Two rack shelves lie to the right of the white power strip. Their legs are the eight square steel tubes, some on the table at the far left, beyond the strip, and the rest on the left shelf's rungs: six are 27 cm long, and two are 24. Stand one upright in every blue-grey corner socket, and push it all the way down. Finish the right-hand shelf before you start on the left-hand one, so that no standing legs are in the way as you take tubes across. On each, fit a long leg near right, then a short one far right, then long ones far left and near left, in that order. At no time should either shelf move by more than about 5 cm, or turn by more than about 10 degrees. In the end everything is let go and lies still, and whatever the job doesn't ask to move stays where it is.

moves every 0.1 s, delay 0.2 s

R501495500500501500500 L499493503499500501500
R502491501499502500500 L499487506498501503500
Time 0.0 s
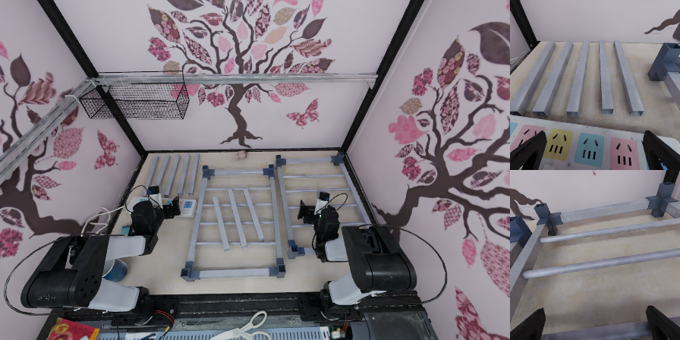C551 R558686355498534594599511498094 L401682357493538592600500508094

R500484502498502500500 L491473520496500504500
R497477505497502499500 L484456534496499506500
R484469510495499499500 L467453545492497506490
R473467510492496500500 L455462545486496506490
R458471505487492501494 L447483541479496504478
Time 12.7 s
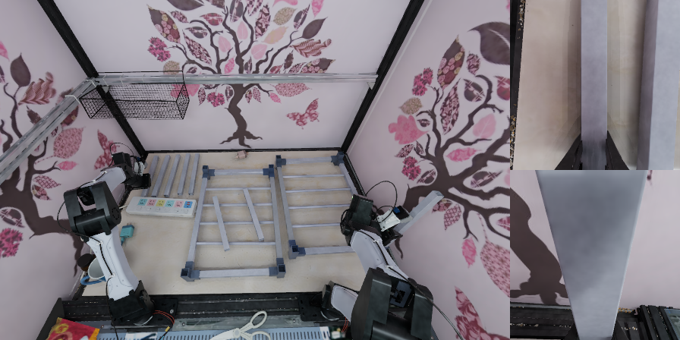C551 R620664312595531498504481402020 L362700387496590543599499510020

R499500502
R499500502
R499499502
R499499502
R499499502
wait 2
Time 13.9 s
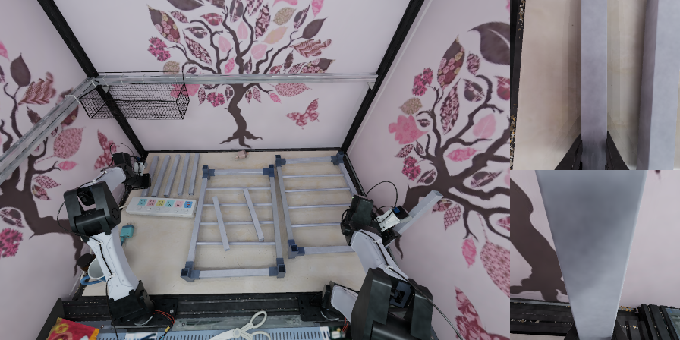C551 R620665312595532500506481402020 L362700387496590543599499510020

R508502500502501498490
R506503498503502497490
R504503496504503496490
R502502493507503493490
R500502490509503491490
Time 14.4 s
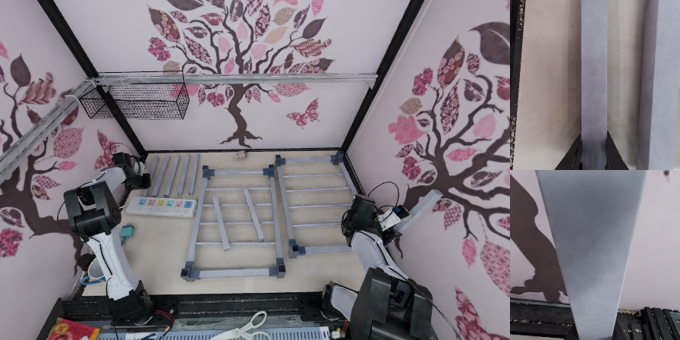C551 R620665313595531502508482402020 L362700387496590543599499510020

R497502488510503490490
R496502486510503489490
R495504486509503489490
R495505486509504489490
R497507488505504492490
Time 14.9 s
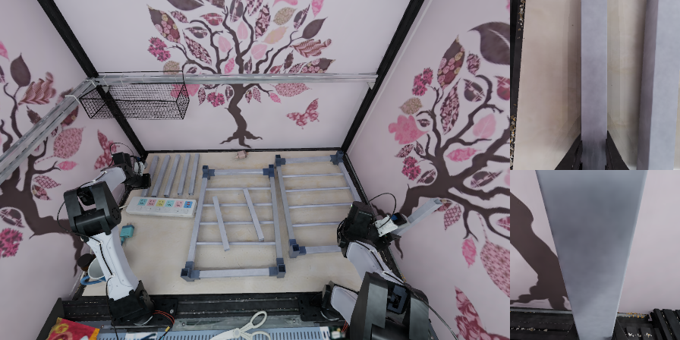C551 R619666311598521507508497400020 L362700387496590543599499510020

R498509489503505494490
R500509490501505496490
R501509490501506496490
R502508490499505498490
R502508491498504499490
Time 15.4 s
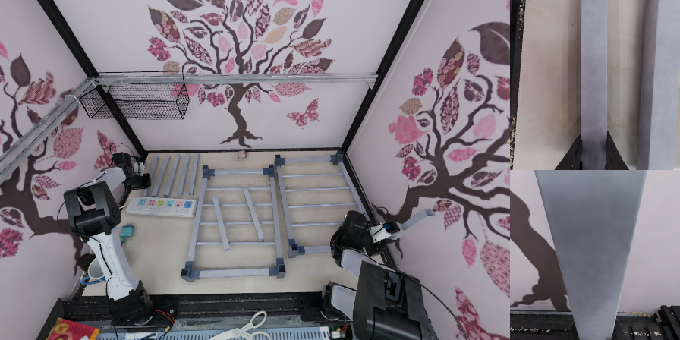C551 R617669310599514508507503400020 L362700387496590543599499510020

R501508491497503500490
R501509491496504500490
R501509491496504501490
R502509491496504501490
R501508491495503501490
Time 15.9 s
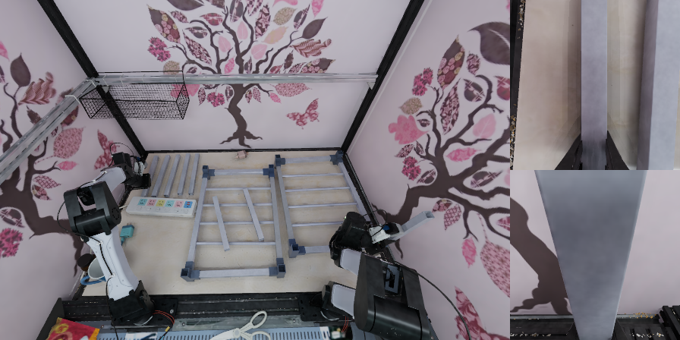C551 R617669310599512507506505400020 L362700387496590543599499510020

R501508491495503501490
R501508492495503501490
R501508492495503501490
R500508492495502501490
R500508493495502501490
R500508493495502501490
R500508493495502501490
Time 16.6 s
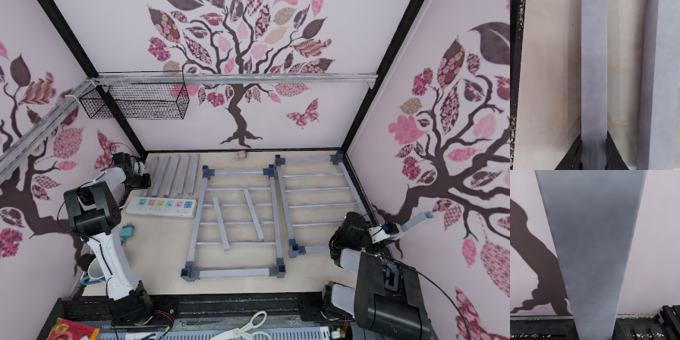C551 R617669310599512507506505400020 L362700387496590543599499510020

R500508493495502501490
R500508493495502501490
R500508494495502501490
R500508494495502502490
R500508494495502502490
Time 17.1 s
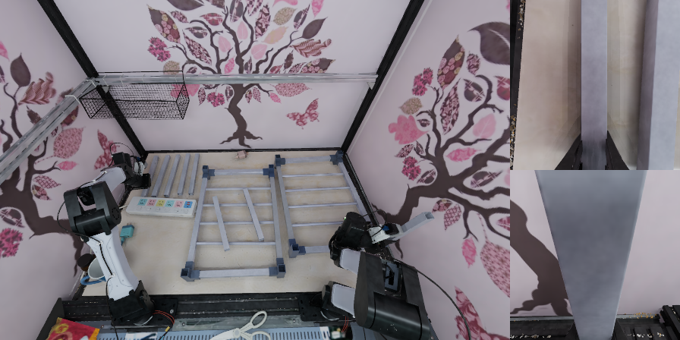C551 R617669310599512507506506400020 L362700387496590543599499510020

R500508494495502502490
R500503495496501501539
R500499497497501501539
R500494497498501500530
R500483499502502498500
R497474496505504496500
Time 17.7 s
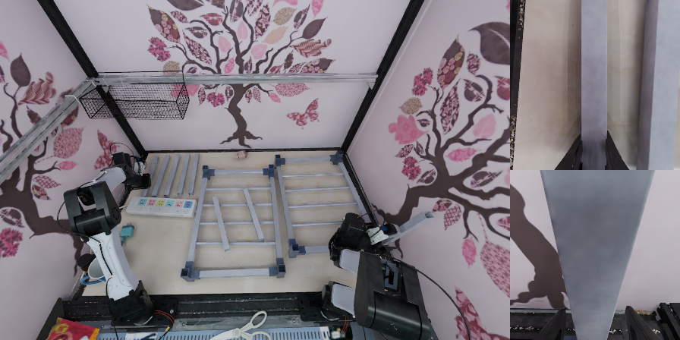C551 R617673309599515508508499400057 L362700387496590543599499510020

R493469493505505495500
R481470494502502494500
R470473495498499494500
R453482510490486495500
R442491522482475496500
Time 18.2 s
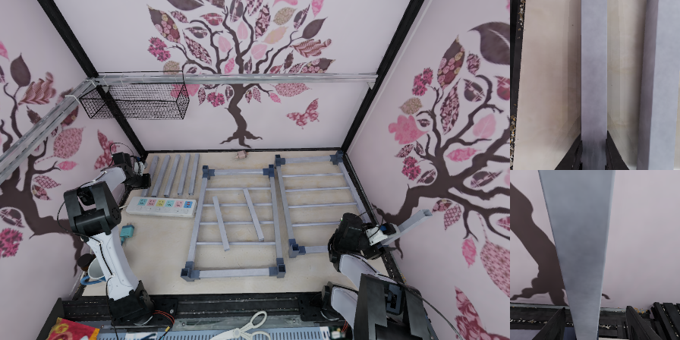C551 R611668309598514513514498401057 L362700387496590543599499510020

R434494533477466498500
R433493539476463500500
R430489540477463504500
R426489539478461508500
R419489534476461513500
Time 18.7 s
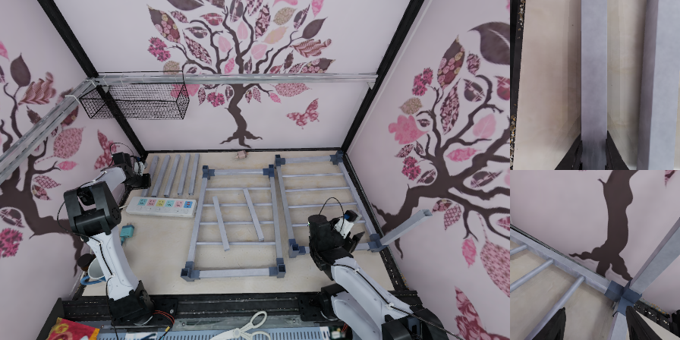C551 R583669323580525554559473424057 L362700387496590543599499510020

R415488529475461516500
R408485521473462520500
R404483514473463522500
R400481505471465524500
R398480499469467525500
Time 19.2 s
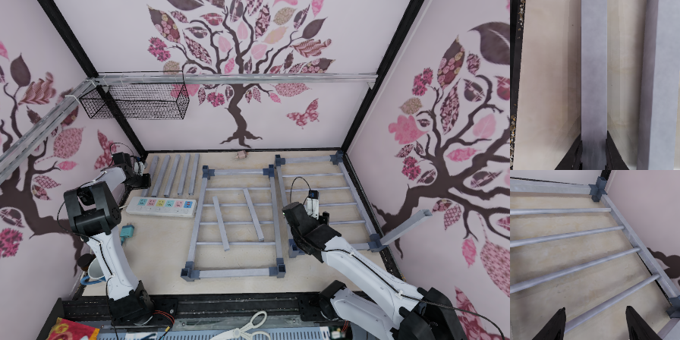C551 R548666335537560571593472476057 L362700387496590543599499510020

R399478493467469525500
R399476489467471526500
R411487486465474520500
R422497484464477513500
R449519485464483502500
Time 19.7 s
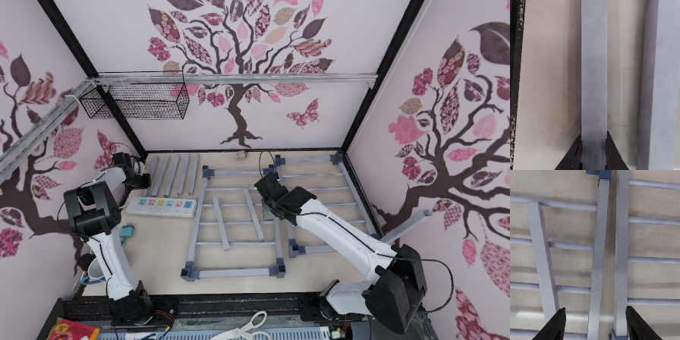C551 R509662335492590542598501519057 L362700387496590543599499510020

R470534486466487495500
R491534487475492492500
R501527491484495493500
R502506497494496497500
R500493503500496500500
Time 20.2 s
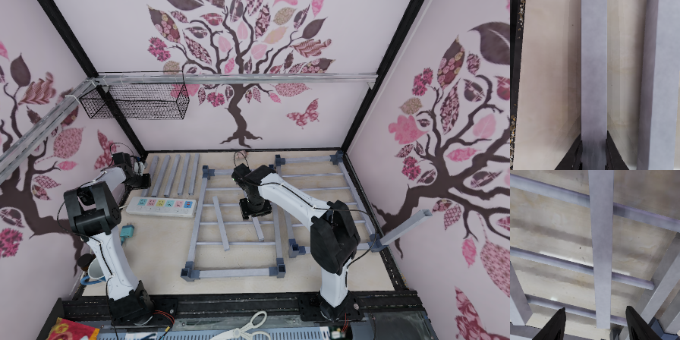C551 R496678330495600497596505528057 L362700387496590543599499510020

R498489507503497501500
R498488508504497502500
R497488509504497502500
R497489509505497502500
R498490508504497502500
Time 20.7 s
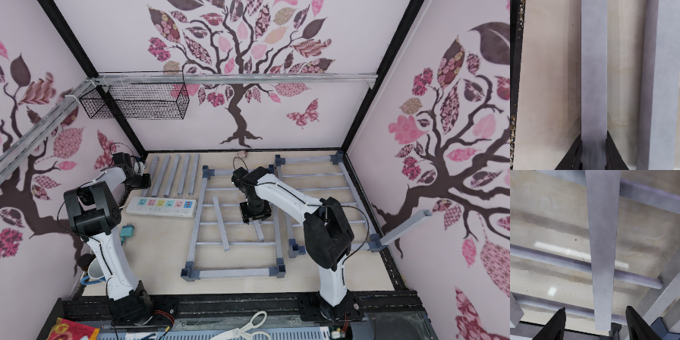C551 R497679329496600494596505529057 L362700387496590543599499510020

R500494505503498501500
R501495504
R500496503
R500496502
R500497501
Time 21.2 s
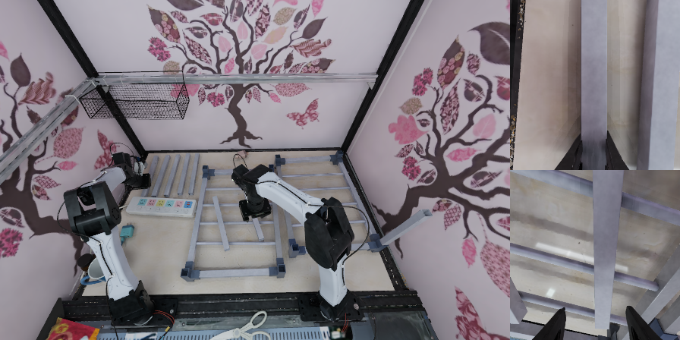C551 R496677331495600496595506531057 L362700387496590543599499510020

hold
hold
hold
hold
hold
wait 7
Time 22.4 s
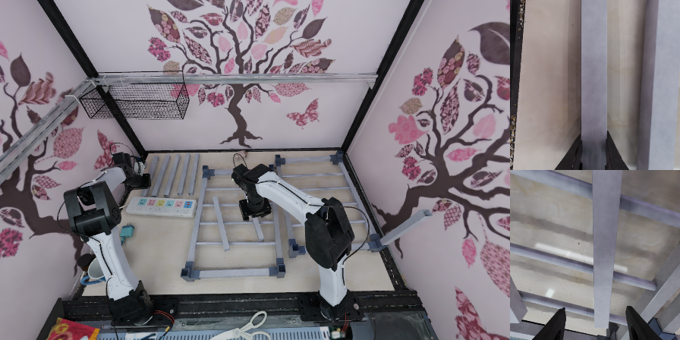C551 R496677331495600497595506531057 L362700387496590543599499510020

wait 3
R503510499497500497500
R506520499494500494500
R507529498492500493500
R507538498490500491500
R506542497489499491500
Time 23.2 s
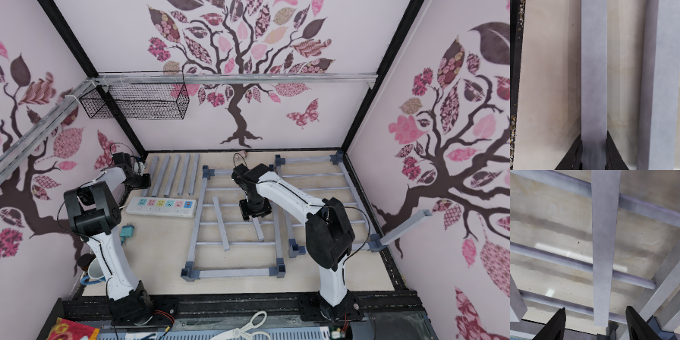C551 R497678331496600496595505531057 L362700387496590543599499510020

R506541496490499491500
R504530497493499494500
R503520498495499496500
R502510499498499498460
R502505499499499499460
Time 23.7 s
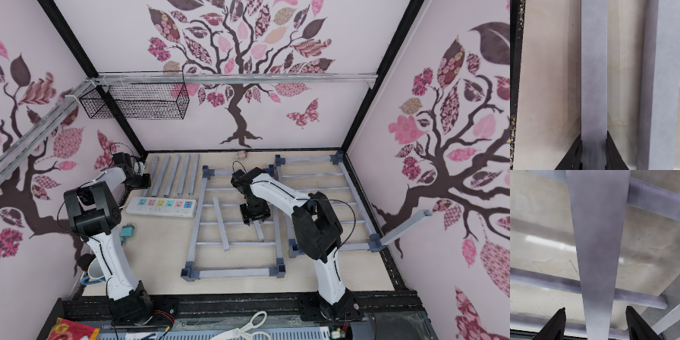C551 R498686330503599488595501530057 L362700387496590543599499510020

R502506500499499499460
R501506499499499499480
R501506499499499499481
R501506499499499499481
R501506499499499499481
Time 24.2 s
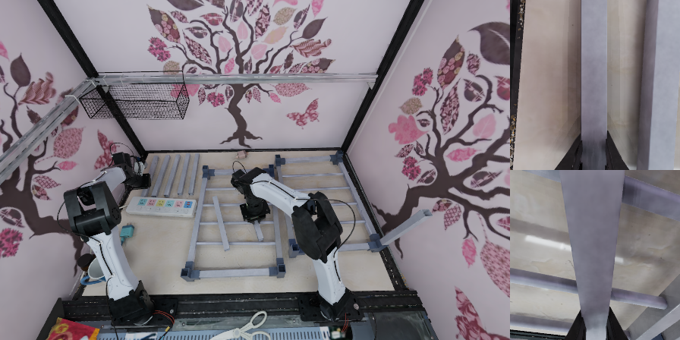C551 R498686331503599488595501531019 L362700387496590543599499510020

R501506499
R501506499
R501506499
R501506499
R502505499
R502505498
R502505498
R502505498
R500492497497501502490 L499485500501498502490
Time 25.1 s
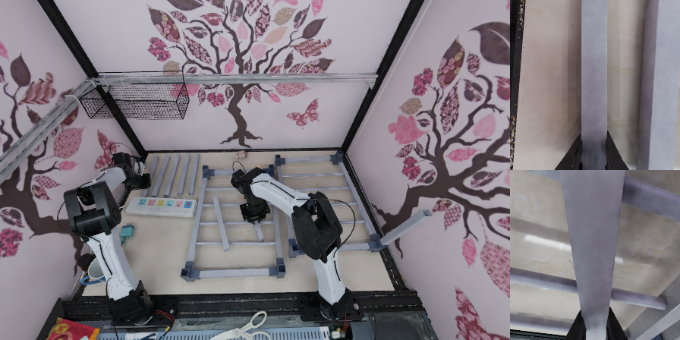C551 R498686331503599488595501531020 L362700387496590543599499510020

R499480496496503505490 L497471500501496503490
R500467506498507512490 L502451500503494504490
R502455517500512518490 L507432502506492506490
R517442544509518523490 L532416505509494506490
R530431565516523527490 L554402512514497506490
R544431580524523526490 L581405512516501503490
R550437586529521523490 L594416506515503500490
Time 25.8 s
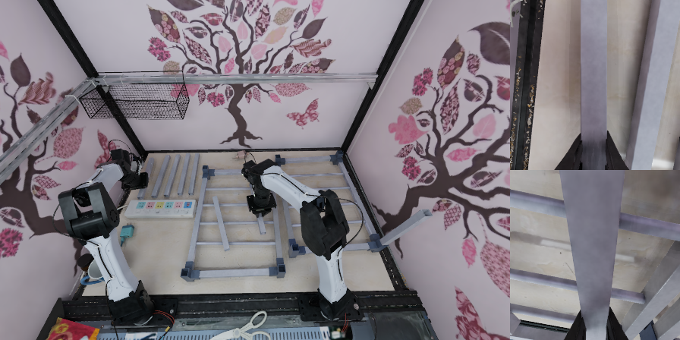C551 R505678341488599489598514514020 L366688381489593536598505517020

R552445586533515518490 L597437495512503497490
R552447587536511515490 L594452488509503495490
R553443589540508511490 L593461483508504494490
R555440591544506508490 L594462483509505493490
R560439592546504504490 L596465481510506492490
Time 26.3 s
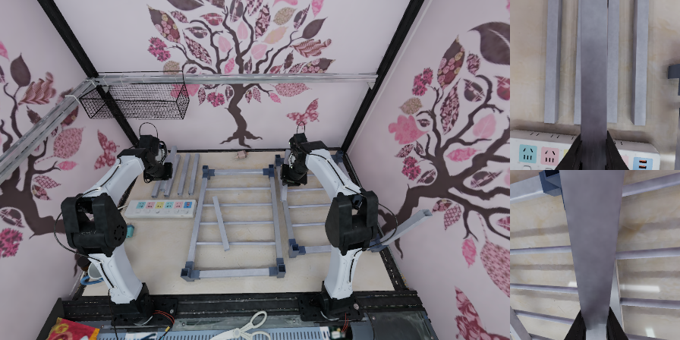C551 R533667371473593524595529492020 L406671376494592539600503507020

R563441592547503501490 L598468479510506491490
R565441592549501497490 L598475476510507490490
R566439591550500493490 L597479475510507489490
R566441584549500490490 L596483474510508488490
R567439578549499488490 L597482476512509487490
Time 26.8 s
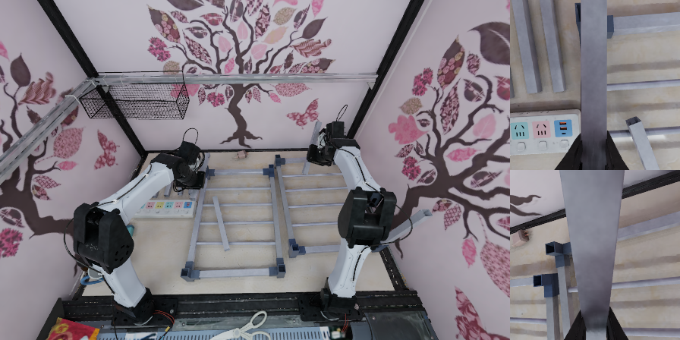C551 R562659400479575563595531494020 L444670361504593536600499492020

R558451565542499488490 L594488474513511489490
R551463555535499489490 L592495472513512491490
R532476541526498492490 L576506474512510495490
R519483531519497494490 L563516479510507498490
R506473523517496496490 L544519491508503498490
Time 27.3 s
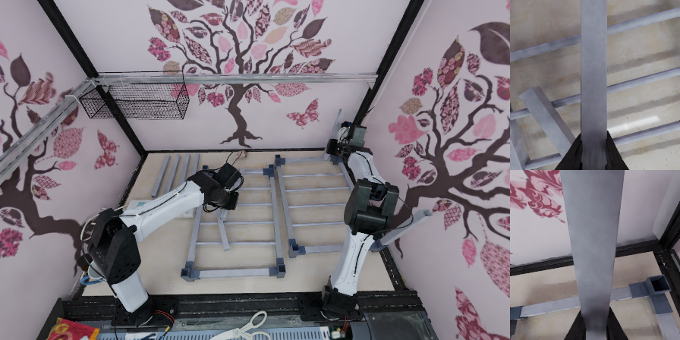C551 R588663419491556583597522496020 L477675343513593536596498472020

R499463519517496497490 L531517500507500498490
R497456516517496497490 L522508509507498495490
R497456515516496497490 L521502513508498492490
R497459513514496498490 L519503511507499492490
R497460512514496498490 L518505509506500493490
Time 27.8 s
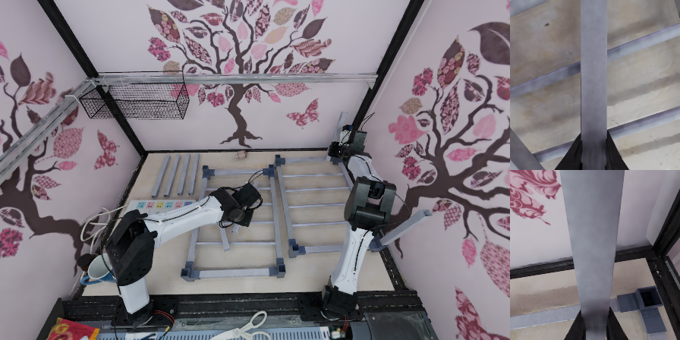C551 R590666422492553584598520497020 L484685338508593536595504468020

R498462511513497498490 L518505507505500493490
R499465510511498498490 L516506506504500494490
R500471507508499498490 L516504504503500494490
R500480504505500499490 L515503503502501495490
R500491500 L514502502501501495490
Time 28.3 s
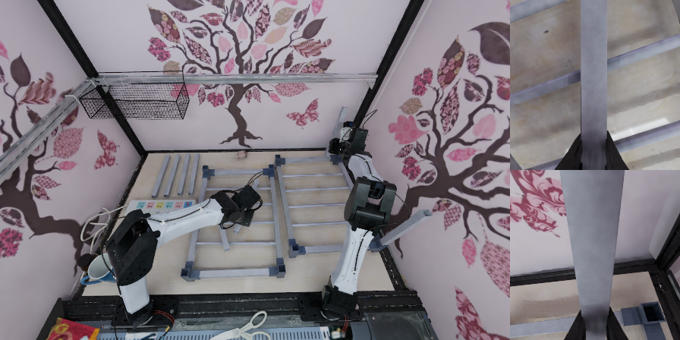C551 R589659425489545589598519502020 L484687340510591541595503469020

R500497498 L514501501501501496490
R500498498 L514501501501501496490
R500498498 L514501501501501496490
R500498498 L513500500500501496490
R500498498 L510499499500501497490
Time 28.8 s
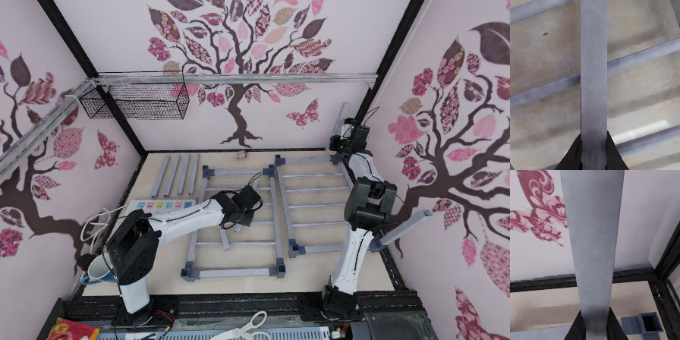C551 R589657425489543590598519503020 L485687340511590542595503470020

R500498498 L509499500500501497490
R500499498 L509499500
L508499500
R500502498 L506499501
R500504499 L505499501
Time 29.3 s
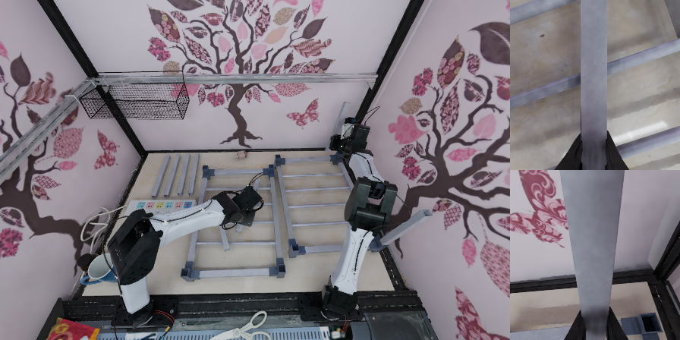C551 R589655425489542590598519503020 L486687340512590542595502469020

R500505499 L503499501
R500505499 L502499501
R500504499
R500504500
R500504500
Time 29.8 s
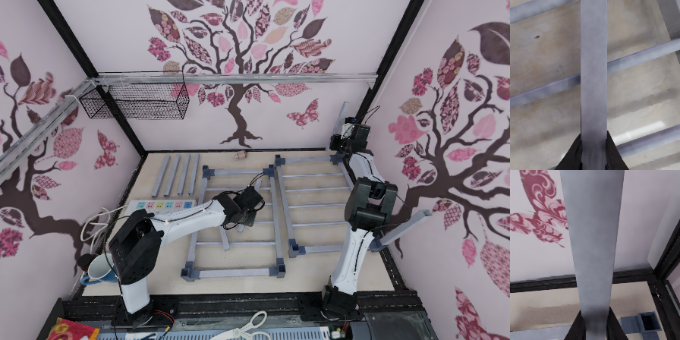C551 R589656425490543590598519502020 L488687340513590542595501469020

R507497502504499500490 L500498501500500500523
R514490503507497500490 L500497500500500500523
R525489505510497500490 L500496500500500500519
R535490506512497500490 L499491501
R540497507511498500490 L499474501502500498500
R537506508510498500490 L500460501501500496500
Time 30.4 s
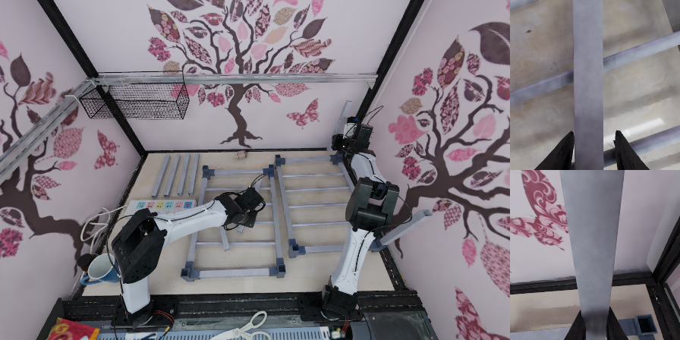C551 R594653425489539592598519504020 L488689339513591539595500468041

R525515510507497500490 L496440505501499494500
R516521510504497500490 L491425509502499492500
R509522510502497500490 L464424524503493495500
R503520510502497500490 L437428539504487499500
R502522509503497500490 L415442550504482504500
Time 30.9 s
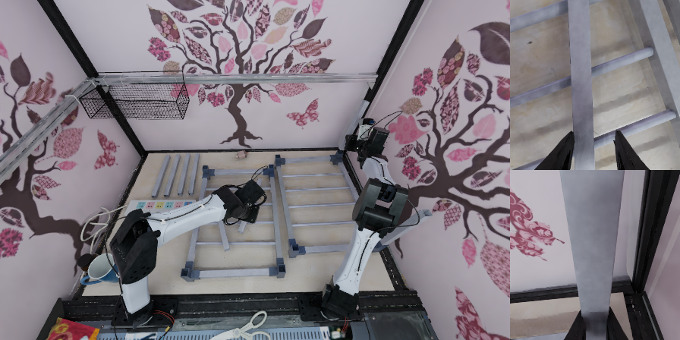C551 R606654425491533594598519503020 L490676341519590538595493468041

R502525509503497500490 L407453550503482507500
R502532508502497500490 L407462546503483509500
R501541506 L409466544504483509500
R501545504498498501490 L409474543504483509500
R501544503498498501490 L409484542503483510500
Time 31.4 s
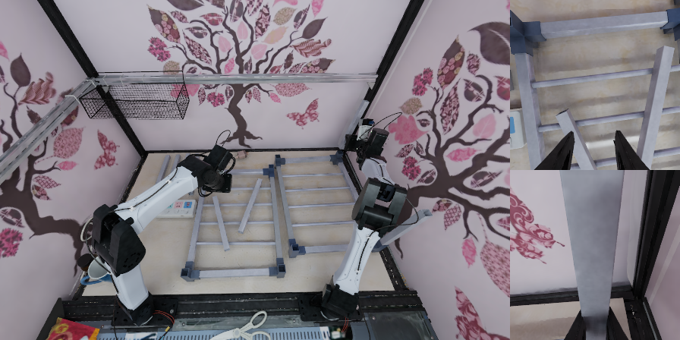C551 R606654426490528595598518505020 L458660364507589544600495495041

R502537504498498501490 L417495535502485510500
R503532504 L427500528502487509500
R506529505 L449504517501492507500
R508527505 L464504512502495506500
R512526506 L479498508503498505500
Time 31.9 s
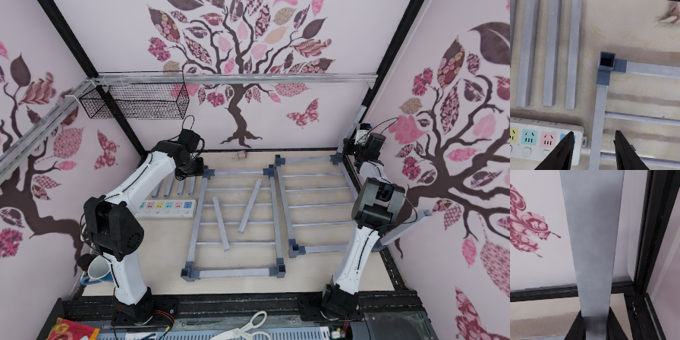C551 R606659426490529595598518505020 L430663377492590543599501516041

R516523506 L485494505504499505500
R514518506 L486493502503499505500
R510517504 L486493500502499505500
R504517504 L486494499502499505500
R502519504499497500490 L486494499502499505500
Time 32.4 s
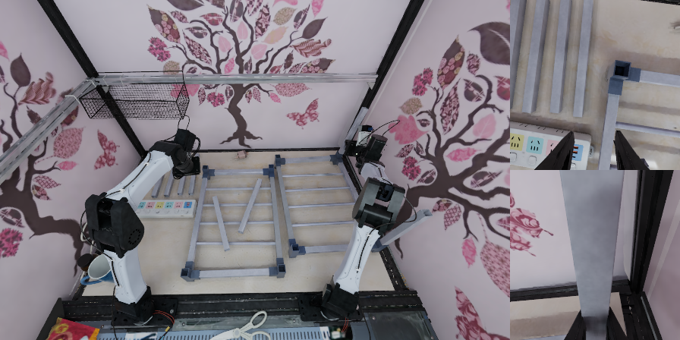C551 R609661427490529595598519504020 L428664379491589544599501517041

R501519505499497500490 L487494499501499504500
R502519505499497500490 L490492499502499503500
R502517503 L495491499
R502513501 L499492498
R502513499 L501492498
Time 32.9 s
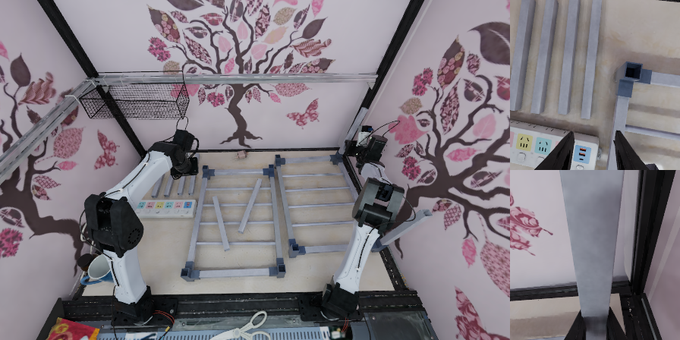C551 R609663428488528595598519507020 L424664380487589544598506517041

R503513499 L501492499
R503512499497501501490 L502494500
R503512499497502501490 L502497500
R503512498496502501490
R503508498497502501490
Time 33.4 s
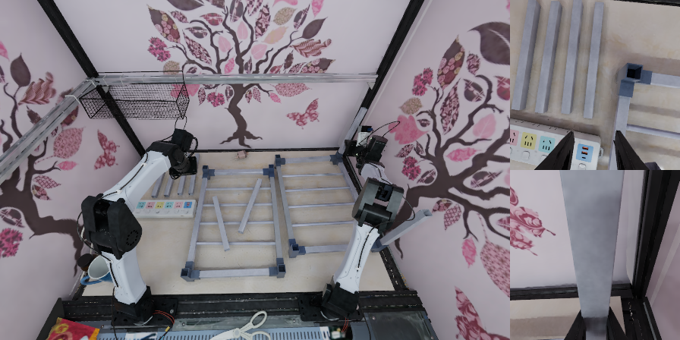C551 R609664428486527595598518509020 L424662379487588545598506518041

R502506498497502501490
R502505498497502501490
R502505498497502501490
R502505498497502501490
R502505498497502501490
R502505498
R502505498
R502505498
R502504498
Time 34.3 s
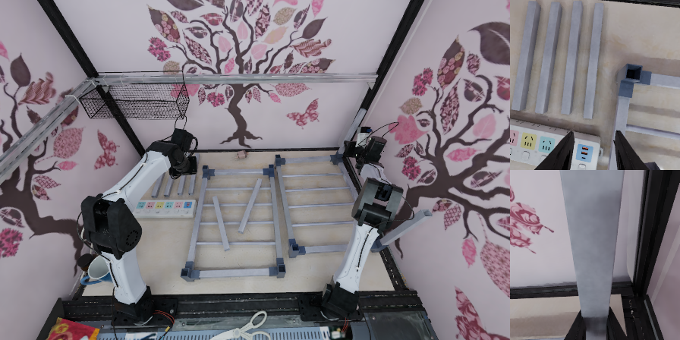C551 R609665428486528595598519508020 L424662379487588545598506518041

R502504498
R502504498
R501504498
R501504498
R501504498
R501504498
R501503498
R501503498
R501504498
R501503498
R501502498
R501502498
R501502498
